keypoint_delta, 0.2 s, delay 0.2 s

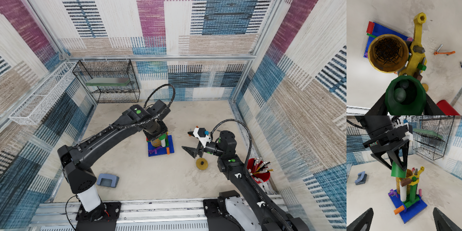R 62 574 304, -90 15 40, 41 2 91, 82. L -72 583 345, 17 94 29, 82 -29 49, 43. Camera 794, -1 78 62, 100 1 0

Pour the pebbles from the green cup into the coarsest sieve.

R500500500498500496502500504 L490506507488508471560485513
